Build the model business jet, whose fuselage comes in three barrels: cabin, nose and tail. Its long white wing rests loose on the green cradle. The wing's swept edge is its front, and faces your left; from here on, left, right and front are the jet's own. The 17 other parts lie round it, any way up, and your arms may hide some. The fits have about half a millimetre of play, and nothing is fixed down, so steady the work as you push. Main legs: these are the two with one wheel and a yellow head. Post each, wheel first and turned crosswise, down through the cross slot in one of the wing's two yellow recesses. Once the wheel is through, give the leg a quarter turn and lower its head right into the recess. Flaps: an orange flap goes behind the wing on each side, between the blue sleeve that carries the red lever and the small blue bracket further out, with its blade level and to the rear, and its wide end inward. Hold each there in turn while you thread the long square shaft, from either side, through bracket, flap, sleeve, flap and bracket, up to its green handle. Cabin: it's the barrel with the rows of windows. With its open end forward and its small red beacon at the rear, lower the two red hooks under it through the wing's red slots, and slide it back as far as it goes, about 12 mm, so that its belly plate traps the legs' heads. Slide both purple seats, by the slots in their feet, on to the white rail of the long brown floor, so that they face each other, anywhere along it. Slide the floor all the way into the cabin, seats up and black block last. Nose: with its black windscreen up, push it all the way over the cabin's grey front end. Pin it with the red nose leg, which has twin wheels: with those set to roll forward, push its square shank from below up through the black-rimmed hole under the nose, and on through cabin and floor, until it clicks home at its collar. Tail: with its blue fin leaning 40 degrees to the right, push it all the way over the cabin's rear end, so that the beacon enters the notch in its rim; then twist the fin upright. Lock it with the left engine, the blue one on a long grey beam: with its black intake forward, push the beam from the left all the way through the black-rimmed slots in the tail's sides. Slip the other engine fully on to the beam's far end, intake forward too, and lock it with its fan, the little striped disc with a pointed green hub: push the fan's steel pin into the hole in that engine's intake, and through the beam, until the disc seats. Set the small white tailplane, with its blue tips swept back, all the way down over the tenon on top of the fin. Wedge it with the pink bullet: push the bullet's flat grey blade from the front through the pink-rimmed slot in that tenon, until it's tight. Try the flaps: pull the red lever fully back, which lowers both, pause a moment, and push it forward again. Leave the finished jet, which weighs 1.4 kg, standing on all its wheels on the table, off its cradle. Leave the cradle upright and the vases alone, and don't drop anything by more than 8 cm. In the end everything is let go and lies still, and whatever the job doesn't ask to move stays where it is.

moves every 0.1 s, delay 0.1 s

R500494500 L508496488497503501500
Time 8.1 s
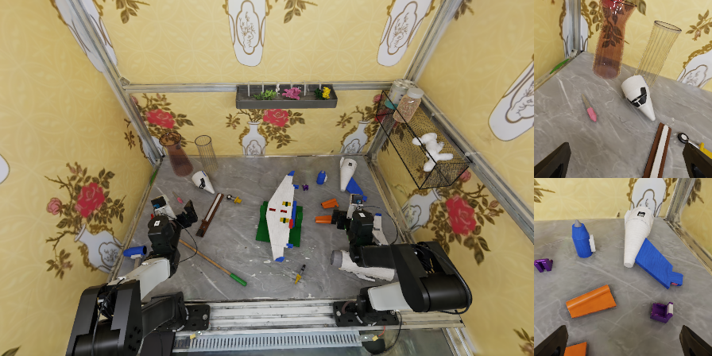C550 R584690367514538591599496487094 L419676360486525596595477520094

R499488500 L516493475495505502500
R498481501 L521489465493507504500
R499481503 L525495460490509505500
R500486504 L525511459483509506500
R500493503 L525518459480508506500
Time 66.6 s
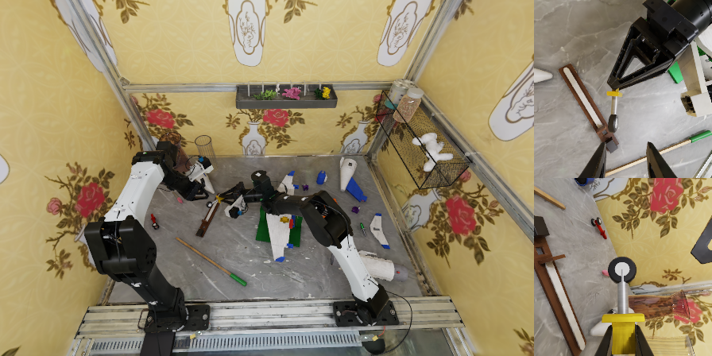C550 R455681372402518505484406528018 L445663363546587519568480429034

R501463492514495508490
R501466493510496507490
R502468494508497506490
R501469495508497506490
R501470495507498505490
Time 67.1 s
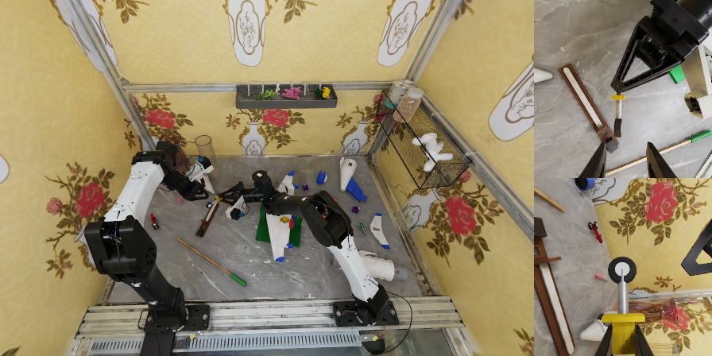C550 R455679371401515503486404522018 L445663363546587519568480429034

R501473497507498505490
R501482498504499503490
R500494499
R500505500
R500508501
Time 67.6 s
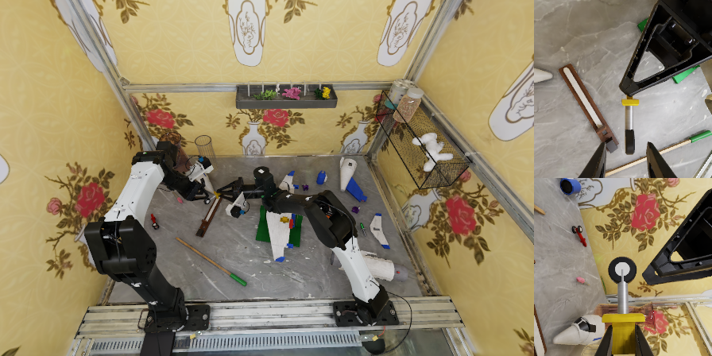C550 R455670370400510502491402515018 L445663363546587519568480429034

R500508501
R500507501
R500507501
R500507501
R500507501
R500506501
R500506501
R500505501
R500505501
R500504501
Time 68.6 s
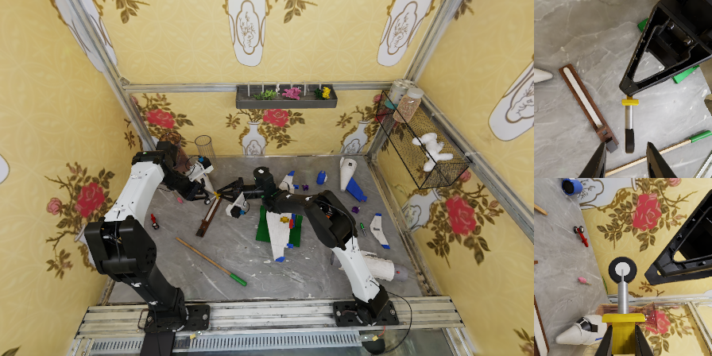C550 R455670370401510501490402516018 L445663363546587519568480429034

R500504501
R500504501 L505507501501499501500
R500503501 L509512502
R500503501 L512515503502499501500
R500504501 L512513505503499500500
R500503501 L508508506504499500500
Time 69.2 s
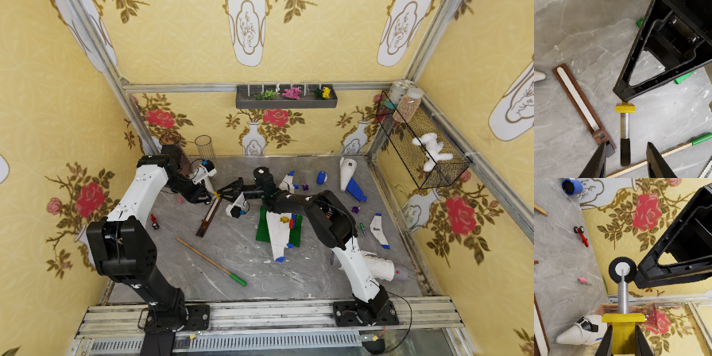C550 R455671370401511501490402516018 L448668362546587519568480429034

R500503501 L506506507503499500500
L505504507503499501500
L506506506
L506509504
L505509504
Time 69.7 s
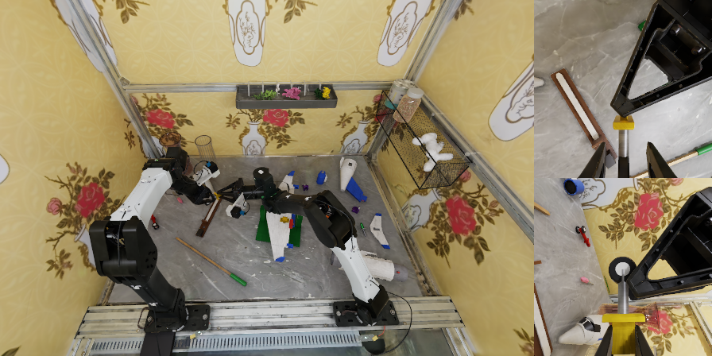C550 R455672370401511501489402517018 L450670363545587521568481429034

L504507504
L503505504
L502503503
L501503502
L501503501
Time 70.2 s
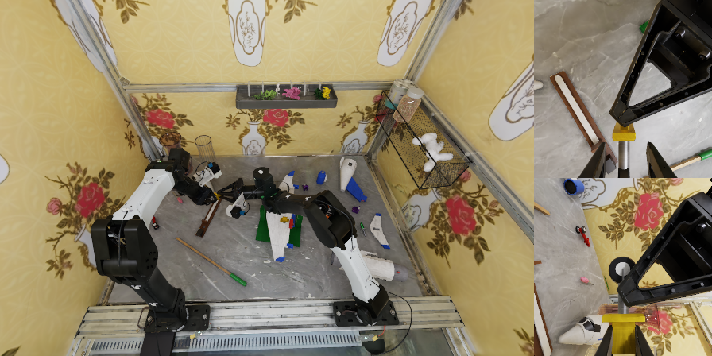C550 R455672370401511501489402517018 L451671364545587522568482429034

L501503501500500500465
L501503501500500500465
L501502500500500500486
L502502500500500499492
L502502500500500499492
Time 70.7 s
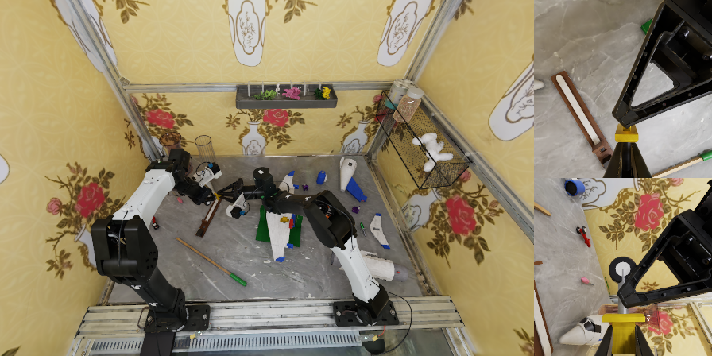C550 R455672370401511501489402517018 L451672364545587522569483430008

R500497500 L502501500500500499492
R500497500
R500496500
R500496500
R500496500
R500496500
R500496500
R500496500
R500496500
R500496500
R500496500
R500496500
R500496500
R500496500
R500498500500500501514
R500499500500500500512
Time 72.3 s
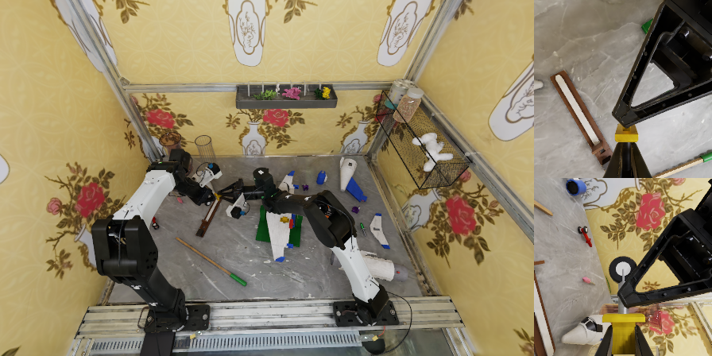C550 R455672370401512501489402517019 L451672365545587522569483430008

R499500500500500500510
R500502499 L497499500
R513501500 L495499500
R527500501 L495499500
R533499499 L494492487502502500492
